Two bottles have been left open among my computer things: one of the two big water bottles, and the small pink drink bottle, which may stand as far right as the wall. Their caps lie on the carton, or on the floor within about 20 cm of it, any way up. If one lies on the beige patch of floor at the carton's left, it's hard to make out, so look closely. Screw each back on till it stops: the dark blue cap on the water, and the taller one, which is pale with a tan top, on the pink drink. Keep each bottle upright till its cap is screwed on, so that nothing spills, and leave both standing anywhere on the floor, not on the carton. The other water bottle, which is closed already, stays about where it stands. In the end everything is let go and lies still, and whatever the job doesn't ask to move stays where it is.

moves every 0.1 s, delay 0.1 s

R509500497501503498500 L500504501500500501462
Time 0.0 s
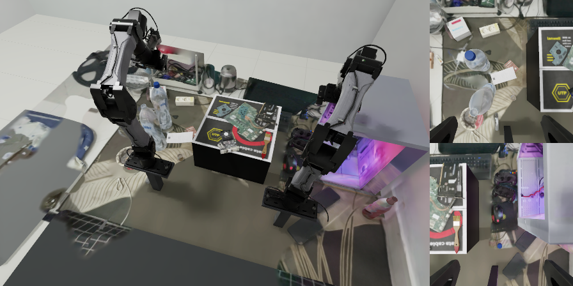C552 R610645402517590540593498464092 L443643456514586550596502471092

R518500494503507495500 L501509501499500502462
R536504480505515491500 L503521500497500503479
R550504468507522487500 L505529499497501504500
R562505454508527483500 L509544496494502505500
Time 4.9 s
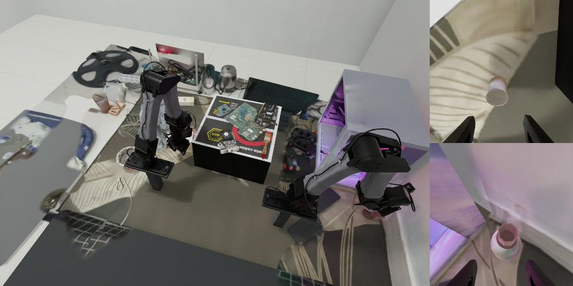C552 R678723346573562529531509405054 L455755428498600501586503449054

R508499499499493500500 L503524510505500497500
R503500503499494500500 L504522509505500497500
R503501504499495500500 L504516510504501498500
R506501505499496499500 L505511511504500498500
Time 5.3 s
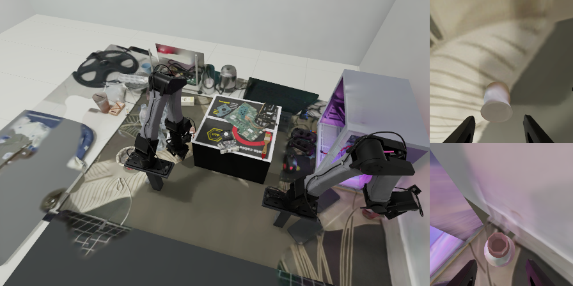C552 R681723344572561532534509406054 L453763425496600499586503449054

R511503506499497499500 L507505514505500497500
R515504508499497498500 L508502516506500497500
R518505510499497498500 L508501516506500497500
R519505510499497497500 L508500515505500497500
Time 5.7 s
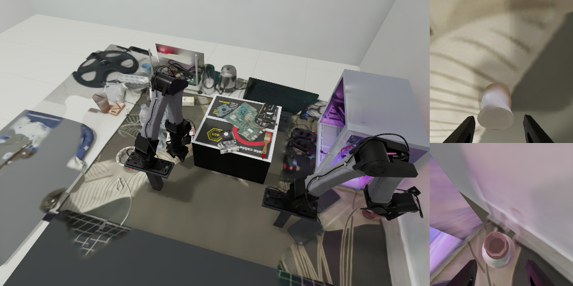C552 R682725344571563532534510406054 L452765424496600498586503449054

R517501511499497497500 L507500515505500497500
R515499510499498497500 L507500514505500497500
R512495507499498497500 L506500513504500497500
R511494506499499497500 L504500509503500498500
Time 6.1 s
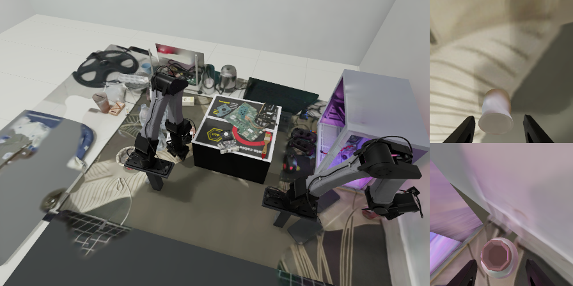C552 R685729346570563534536511407054 L454765426497600501586503449054

R510494504499499497500 L502500506
R509494504499499497500 L500500502
R509494504499499497500
R509494504499499497500
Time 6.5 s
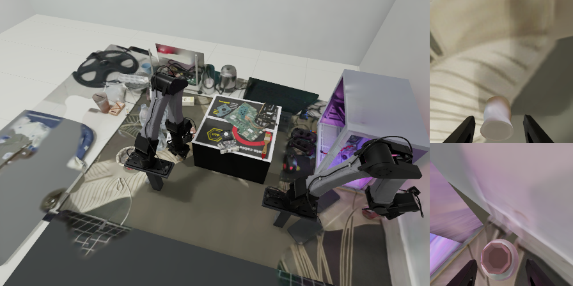C552 R685729346570563534536511407054 L455765428499600503586503449054

R508495504499499497500
R505497502
R502500500
hold
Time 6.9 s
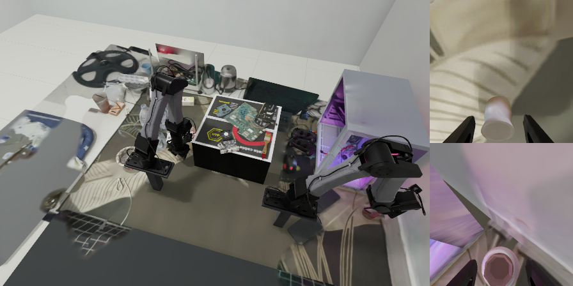C552 R687727347571561535537509408054 L454765428499600503586503450054

hold
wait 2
R500500499499501500494 L500500499500500500494
R500500499499500500494 L500500499500500500494
R500500500500500500488 L500500499500500500488
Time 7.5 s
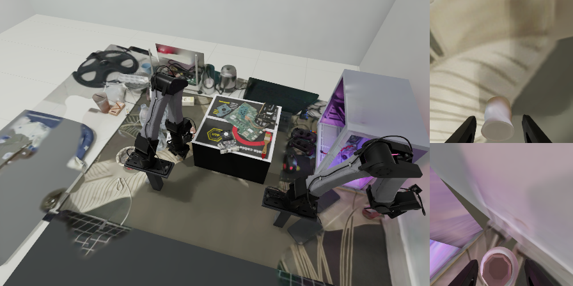C552 R687727347571561534537509407051 L454765428499600503586503449050

R500499501500500500488 L500500499500500500488
R500500501500500500488 L500500499500500500488
R500499500500500500488 L500500499500500500488
R500499500500500500488 L500500499500500500488
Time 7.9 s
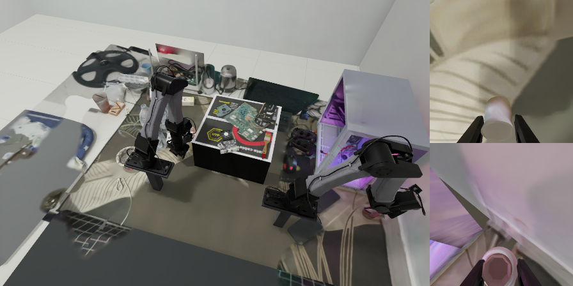C552 R687727347571562534537508407034 L454765428499600503586503449033

R500499500500500500488 L499500499500500500488
R500499500500500500488 L499500499499500500488
R500499500500500500488 L500500499500500500494
R500499500500500500494 L500500499500500500494
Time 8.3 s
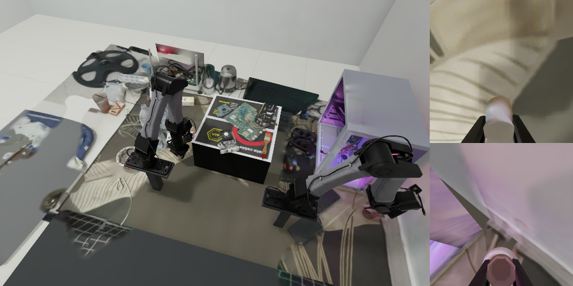C552 R687727347571562534537508407024 L454765428499600503586503449030

R500500500500500500494 L500500499500500500494
R499499500500500501494 L499497498499500501504
R498499500500500502504 L497495495497500502500
R497495500 L496487493497500502500
R496492500 L495480491496500503500
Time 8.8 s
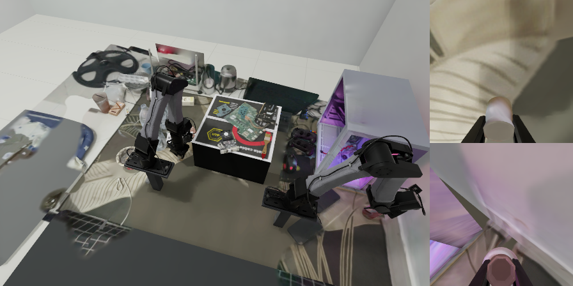C552 R687727347571562534537509407024 L454765428499600503586503449030

R497487500 L497474494497500502500
R497482500 L499471497
R500480500 L500476499499500500500
R503479500500500498500 L500482500500500500500
